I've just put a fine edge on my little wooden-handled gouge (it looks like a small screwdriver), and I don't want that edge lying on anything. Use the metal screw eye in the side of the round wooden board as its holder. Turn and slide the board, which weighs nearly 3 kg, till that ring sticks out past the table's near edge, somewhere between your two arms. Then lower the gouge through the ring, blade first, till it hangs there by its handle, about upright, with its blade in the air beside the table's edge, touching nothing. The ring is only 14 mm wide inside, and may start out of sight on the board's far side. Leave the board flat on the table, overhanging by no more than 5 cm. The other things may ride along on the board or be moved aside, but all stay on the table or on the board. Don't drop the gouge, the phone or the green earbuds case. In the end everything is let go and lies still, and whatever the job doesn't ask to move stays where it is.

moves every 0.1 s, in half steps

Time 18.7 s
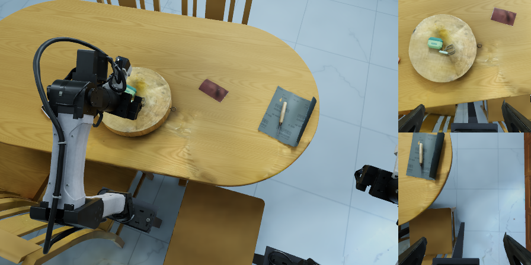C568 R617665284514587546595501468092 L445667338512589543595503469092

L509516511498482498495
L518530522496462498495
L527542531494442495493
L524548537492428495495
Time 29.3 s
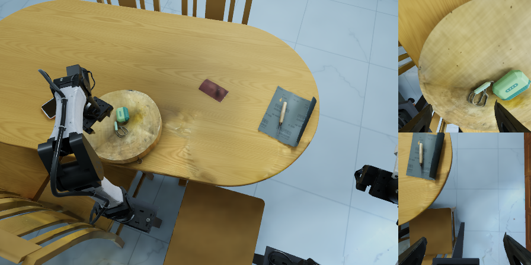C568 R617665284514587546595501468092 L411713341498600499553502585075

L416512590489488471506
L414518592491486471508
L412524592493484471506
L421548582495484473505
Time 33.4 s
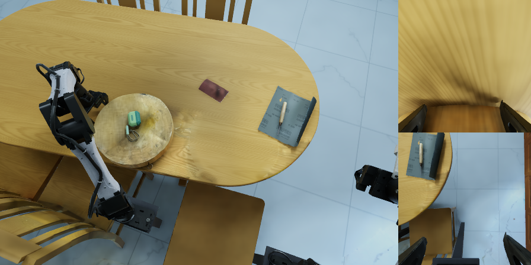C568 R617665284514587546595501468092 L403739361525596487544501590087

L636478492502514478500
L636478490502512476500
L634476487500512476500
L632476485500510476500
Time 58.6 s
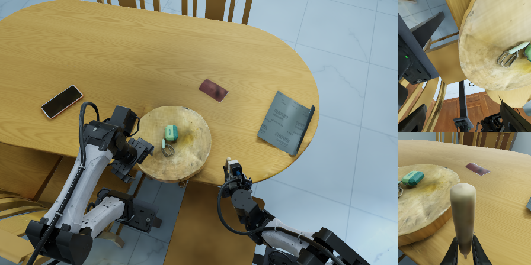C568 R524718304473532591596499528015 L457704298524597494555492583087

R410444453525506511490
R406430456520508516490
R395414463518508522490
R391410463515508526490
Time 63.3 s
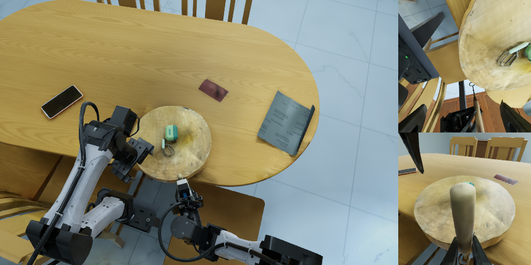C568 R487712292474523594596500527015 L457704298524597494555492583087

hold
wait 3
R496510500
R494518499500498498490
R494526499
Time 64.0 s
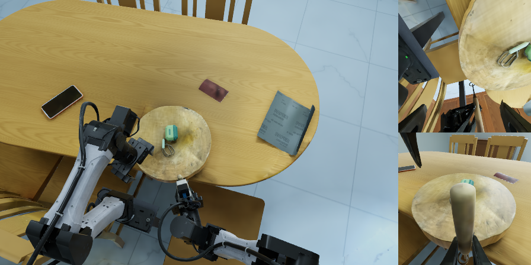C568 R487715292474523594596499527015 L457704298524597494555492583087

R494526501
R496532502
R496540500498498496490
R498542500
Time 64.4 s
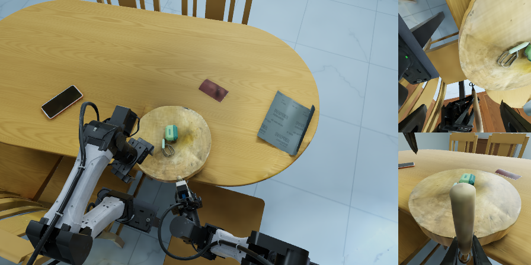C568 R486720292475524594596498527015 L457704298524597494555492583087

R498538500
R498524500
R498522500500500502490
R498518500
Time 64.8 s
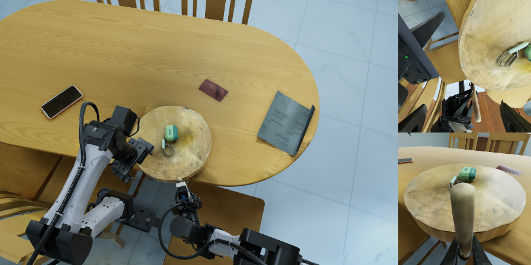C568 R486725292475524594596498527015 L457704298524597494555492583087

R498520500
R498512502502500502490
R498510502504500504490
R498512502504500504490
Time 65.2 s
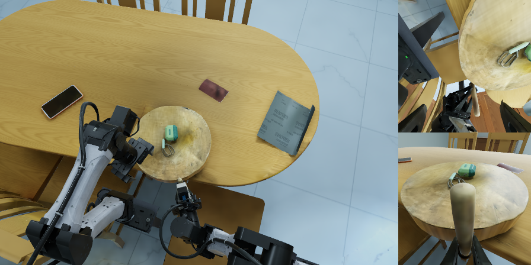C568 R486728293475522594597499525015 L457704298524597494555492583087

R498516500502500504490
R496518498
R494518497
R494514497
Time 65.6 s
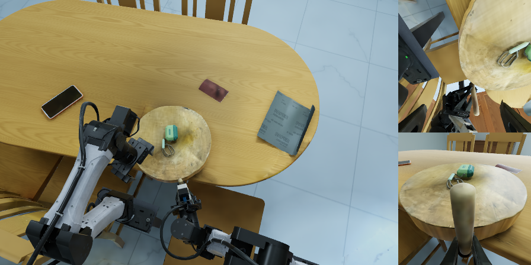C568 R486728292476520595597500524015 L457704298524597494555492583087

R492512497498494500490
R494512497498494500490
R494512497498494500490
R492512497496494500490
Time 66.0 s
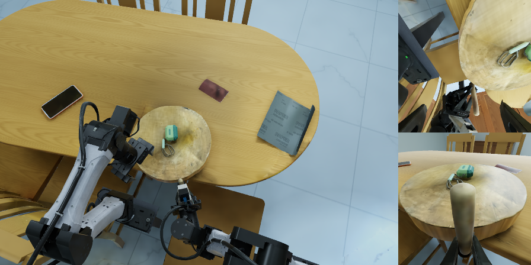C568 R486728292477520595597501524015 L457704298524597494555492583087

R494512497496494498490
R494512499
R494510499
R494510497
R494510497
R494510499
R496510500
R496510500
R494510497
R496510498
R494510497
R498506500498496500533
R500504500498496500533
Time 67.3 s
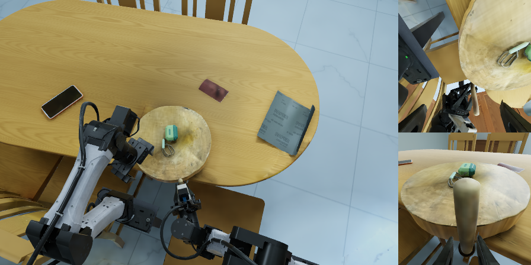C568 R485730292474522594596501527036 L457704298524597494555492583087

R504498500498498500521
R510482503
R513470491504508502500
R518460480506510505500
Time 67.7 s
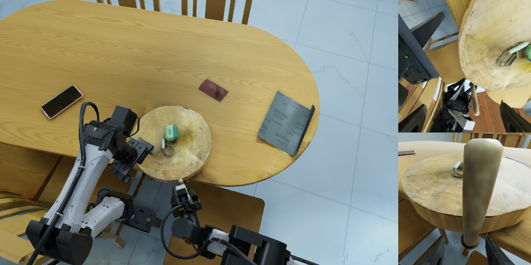C568 R485734291471526592595498530047 L457704298524597494555492583087

R522444462507510507507
R519426454509512511507
R514418465513514515500
R517418474512516517500
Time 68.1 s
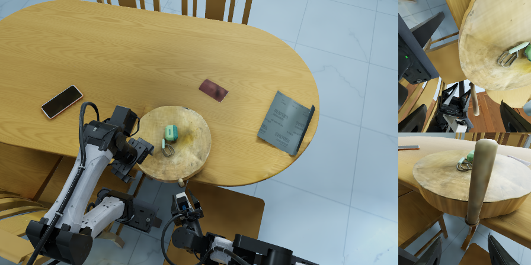C568 R486733284470528591594495533054 L457704298524597494555492583087

R525428476511516515500
R523428476511516515500
R518428480510516517500
R517434488511516515500
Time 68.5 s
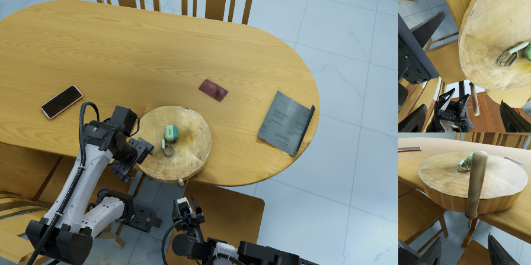C568 R487730280470528591594496532054 L457704298524597494555492583087

R519438488511516515507
R519438488511516515507
R517436488511516515500
R517436488511514515500
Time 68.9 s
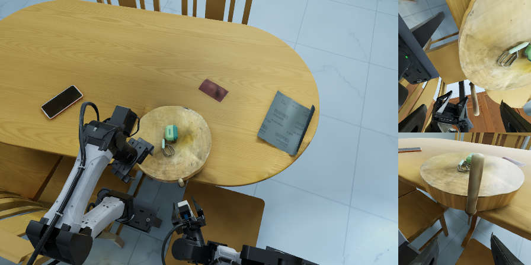C568 R488729277470528591595496532060 L457704298524597494555492583087

R517438492511514515500
R517442496511514513500
R516444500511516513500
R514446499511514513500
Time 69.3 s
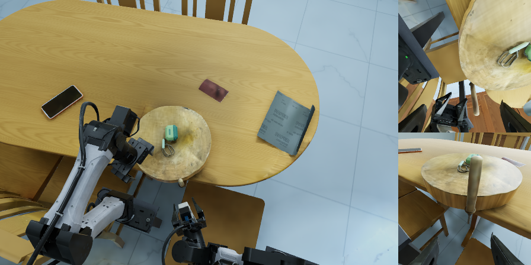C568 R489728276471527592595496532060 L457704298524597494555492583087

R514444501511514513500
R512444501511514513500
R512452503509514513500
R512472503507510507500
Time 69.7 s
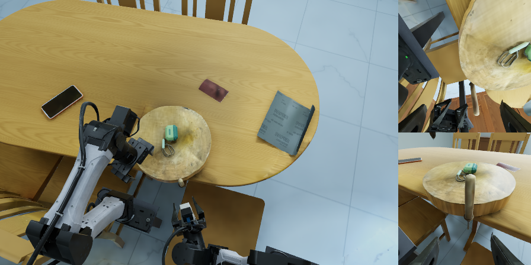C568 R489722276473523593596500528060 L457704298524597494555492583087

R510486503504508502500
R506494503
R502496500
hold
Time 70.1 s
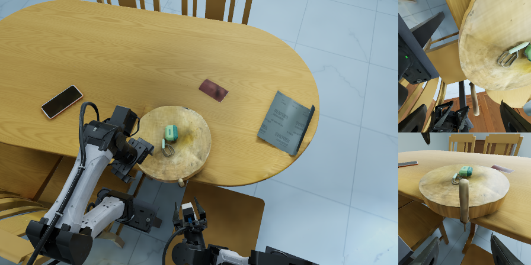C568 R491721276475521595597500525060 L457704298524597494555492583087

hold
hold
hold
hold
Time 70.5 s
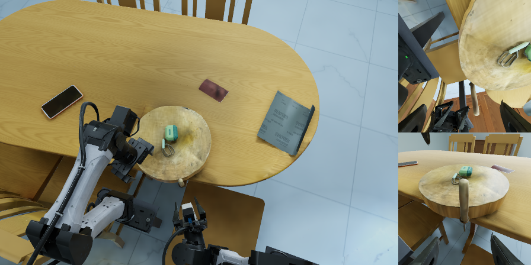C568 R491721276475522595597500525060 L457704298524597494555492583087

hold
hold
hold
hold
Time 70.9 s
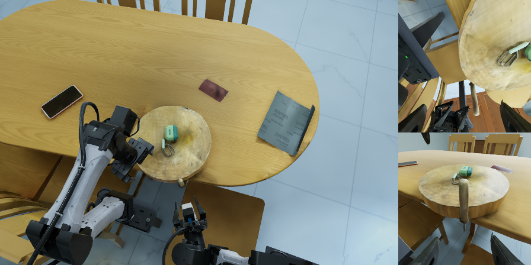C568 R491721276476522595597500525060 L457704298524597494555492583087

hold
hold
hold
hold
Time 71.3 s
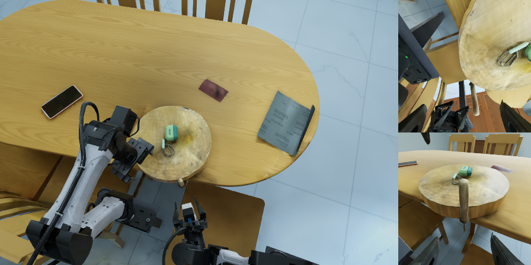C568 R491721276476522595597500525060 L457704298524597494555492583087

done
